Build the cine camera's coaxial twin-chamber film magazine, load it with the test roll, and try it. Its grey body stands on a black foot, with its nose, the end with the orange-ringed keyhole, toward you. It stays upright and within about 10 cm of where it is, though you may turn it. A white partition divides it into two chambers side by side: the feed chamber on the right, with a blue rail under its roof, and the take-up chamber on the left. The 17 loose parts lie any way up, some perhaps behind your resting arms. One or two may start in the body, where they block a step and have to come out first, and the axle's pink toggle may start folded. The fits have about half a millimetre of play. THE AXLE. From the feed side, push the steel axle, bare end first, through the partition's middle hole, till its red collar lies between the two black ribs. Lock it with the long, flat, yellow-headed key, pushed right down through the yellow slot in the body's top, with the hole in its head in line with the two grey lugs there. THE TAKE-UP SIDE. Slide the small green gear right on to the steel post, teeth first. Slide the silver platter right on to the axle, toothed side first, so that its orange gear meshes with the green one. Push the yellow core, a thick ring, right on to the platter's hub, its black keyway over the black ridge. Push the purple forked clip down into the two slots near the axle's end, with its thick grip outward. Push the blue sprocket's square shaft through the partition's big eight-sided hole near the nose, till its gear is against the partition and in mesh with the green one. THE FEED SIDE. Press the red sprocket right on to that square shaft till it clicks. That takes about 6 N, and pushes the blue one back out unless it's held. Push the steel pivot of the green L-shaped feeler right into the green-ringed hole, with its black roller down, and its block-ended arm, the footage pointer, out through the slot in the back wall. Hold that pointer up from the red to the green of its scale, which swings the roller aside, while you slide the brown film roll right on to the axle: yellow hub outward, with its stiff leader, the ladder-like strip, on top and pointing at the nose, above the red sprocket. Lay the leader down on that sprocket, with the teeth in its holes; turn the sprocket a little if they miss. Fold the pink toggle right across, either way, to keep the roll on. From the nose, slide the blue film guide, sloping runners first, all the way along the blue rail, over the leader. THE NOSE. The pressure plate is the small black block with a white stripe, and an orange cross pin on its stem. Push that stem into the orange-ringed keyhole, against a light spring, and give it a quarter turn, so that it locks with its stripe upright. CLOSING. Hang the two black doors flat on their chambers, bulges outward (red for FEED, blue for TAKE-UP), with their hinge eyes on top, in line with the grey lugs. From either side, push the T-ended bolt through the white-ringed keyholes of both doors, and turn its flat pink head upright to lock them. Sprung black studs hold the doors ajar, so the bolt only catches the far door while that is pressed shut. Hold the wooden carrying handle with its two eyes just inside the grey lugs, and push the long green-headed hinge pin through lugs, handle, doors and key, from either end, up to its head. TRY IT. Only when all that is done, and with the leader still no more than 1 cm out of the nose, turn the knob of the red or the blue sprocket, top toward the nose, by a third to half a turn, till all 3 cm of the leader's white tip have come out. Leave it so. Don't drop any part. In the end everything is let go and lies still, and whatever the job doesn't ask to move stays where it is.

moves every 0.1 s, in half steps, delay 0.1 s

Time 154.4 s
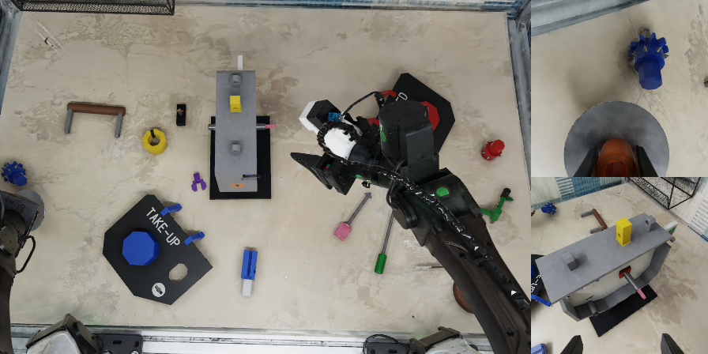C572 R515691322428551547553497585057 L388735307484585550541460582024

L559480582530512467490
L553482574527512470490
L559480574526512465490
L563478573526512464490
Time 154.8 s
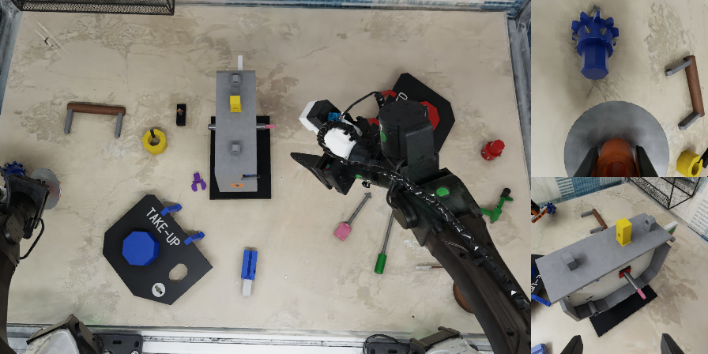C572 R515691322428551547553497585057 L395733316497581559538447576024

L559480566523514467490
L565476565524516465490
L571474567523516461490
L565476559519516466490
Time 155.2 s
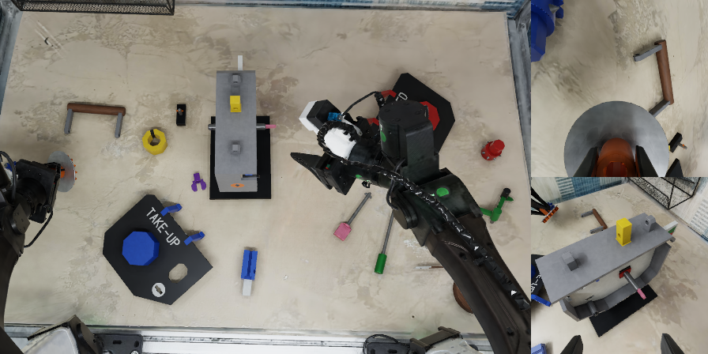C572 R515691322428551547553497585057 L403731324511576564532436570024

L572474556521518462490
L577472554519520460490
L568476547518518463490
L577474545517520461490
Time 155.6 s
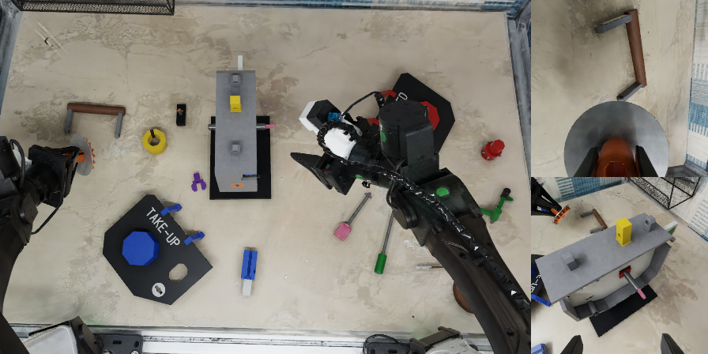C572 R515691322428551547553497585057 L413730331527569567525428564024

L583470545515522459490
L573472538514520464490
L579470536512524462490
L584468533511526457490
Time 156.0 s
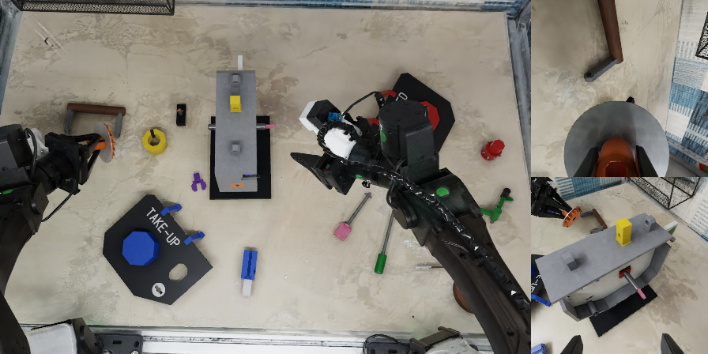C572 R515691322428551547553497585057 L422727336541561567518422560024

L574474526509524465490
L581472522508526463490
L588470517505528458490
L573474513505526464490
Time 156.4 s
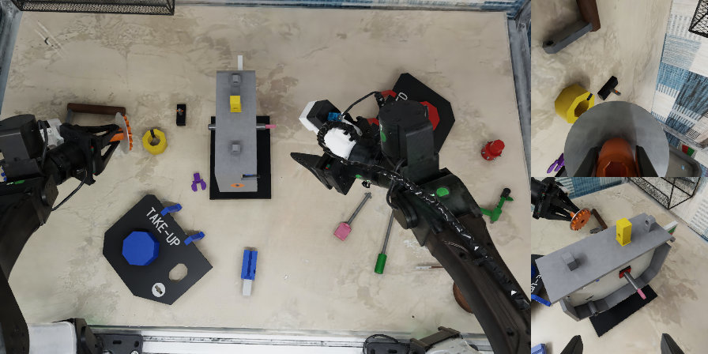C572 R515691322428551547553497585057 L432725340556553563510420559024

L580474509504528464490
L586472504502530461490
L571476505502526468490
L582476497501530465490
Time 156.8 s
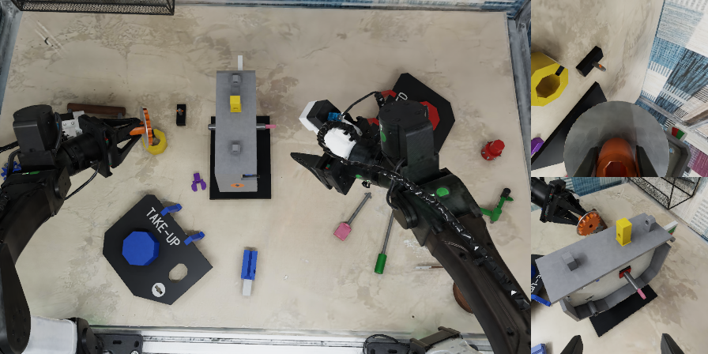C572 R515691322428551547553497585057 L443723341570545556504419559024

L578476494501530465490
L574478493501530467490
L571480490501526473490
L558480491501522480490
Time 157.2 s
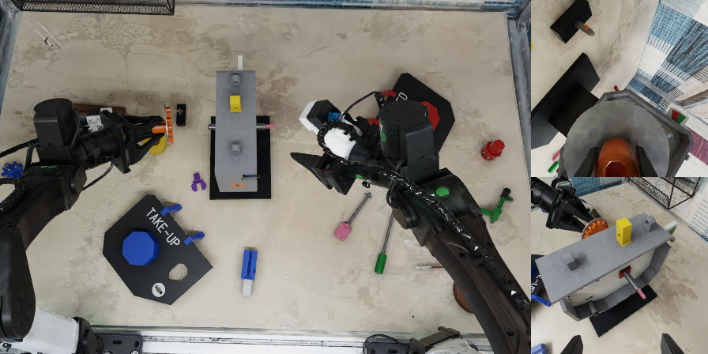C572 R515691322428551547553497585057 L452722341578538549501421561024

L552482491503518482490
L543486493502516484490
L537492491502514486490
L533494492503512488490
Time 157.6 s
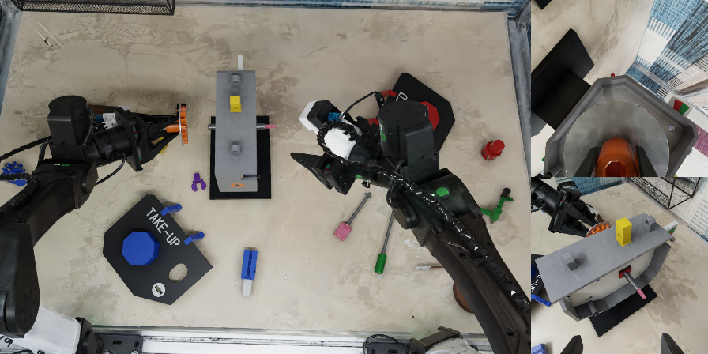C572 R515691322428551547553497585057 L459721341583534545499421562024

L531494492503512490490
L529496491503512490490
L527498491502512492490
L523498492502510492490
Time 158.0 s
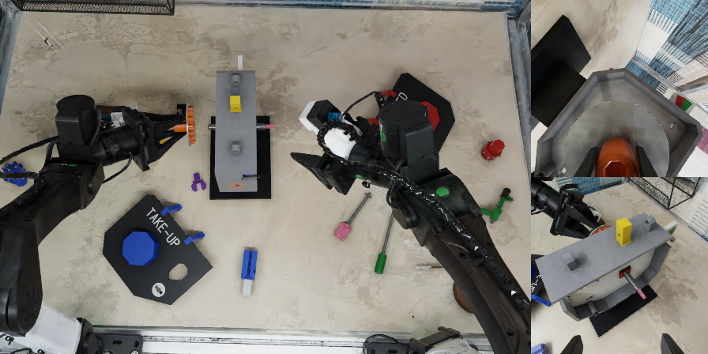C572 R515691322428551547553497585057 L462720341584532543498421562024

L519498493502510492490
L514498493504508493490
L510500492503508495490
L510500492503508495490
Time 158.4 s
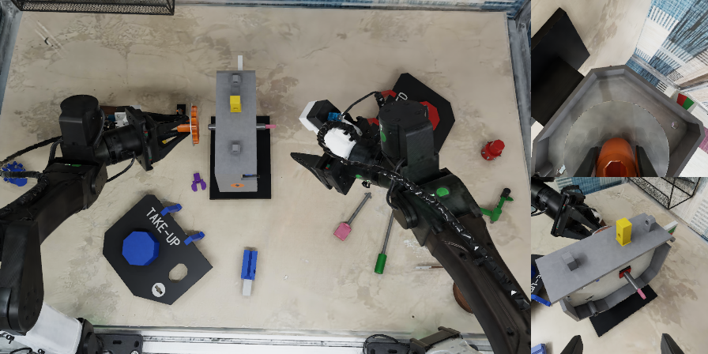C572 R515691322428551547553497585057 L463720341585531543498421562024

L511502490502510494490
L511502490502510494490
L509502490501508496490
L506500491501506496490
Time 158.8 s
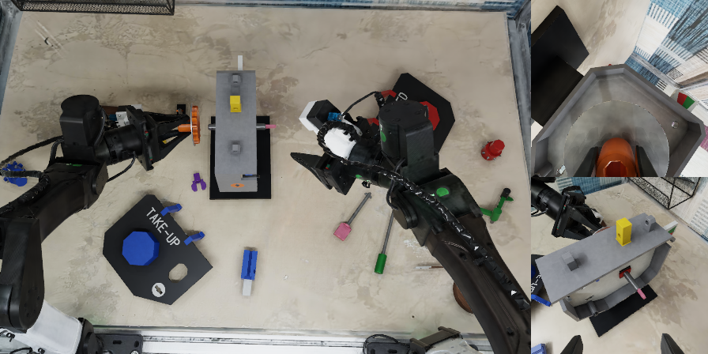C572 R515691322428551547553497585057 L464720341586530541498421561024

L504498493
L502502494
L501506496
L499508496
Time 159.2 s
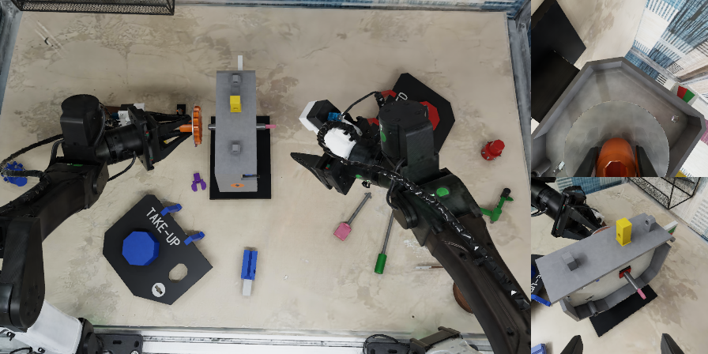C572 R515691322428551547553497585057 L464719340587528540498420560024

L499508498
L499508498
L498504499
hold
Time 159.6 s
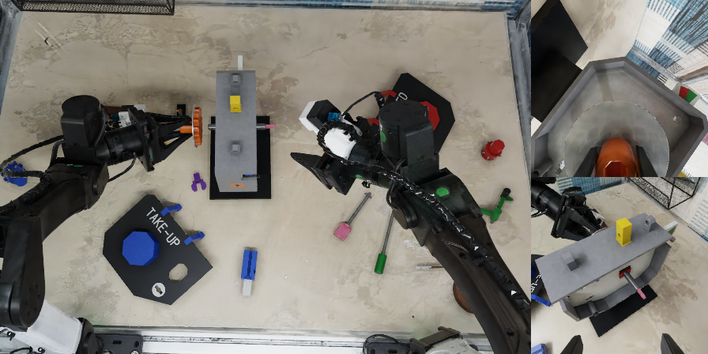C572 R515691322428551547553497585057 L464719340587528540498421561024

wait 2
L504504499
L508506500499500498490
L513508499497500495490
L514508502500498494490
L510502503
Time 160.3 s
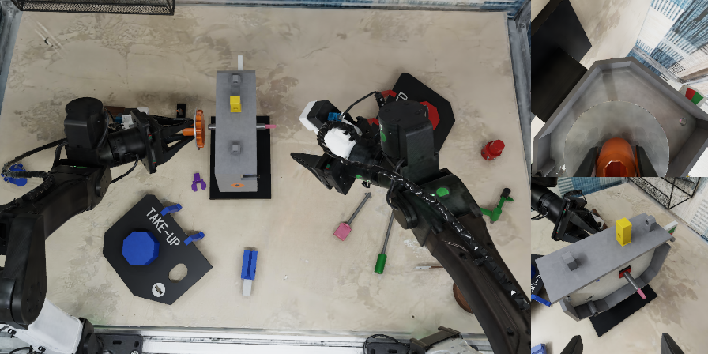C572 R515691322428551547553497585057 L466722339588528539497422563024

L507494506
L501490511
L499492510
L500494508
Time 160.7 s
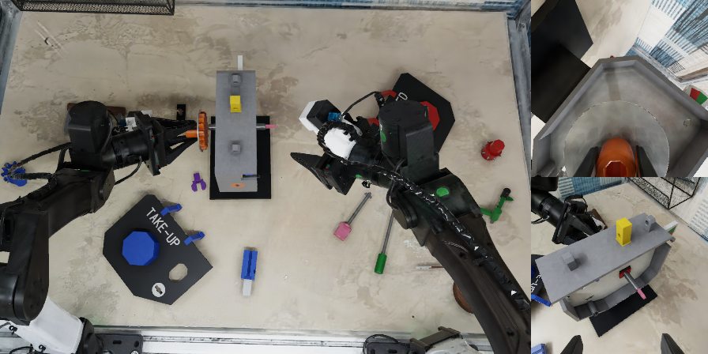C572 R515691322428551547553497585057 L467722339588526539495422563024

L500494508
L498496506
L498496506
L499498504
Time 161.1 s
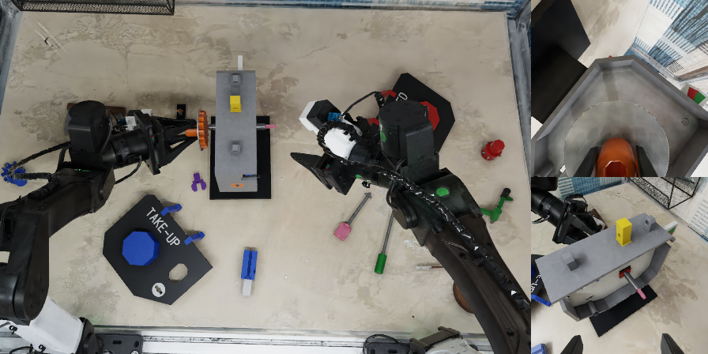C572 R515691322428551547553497585057 L467721339588526539495422562024

L499498504
hold
hold
hold
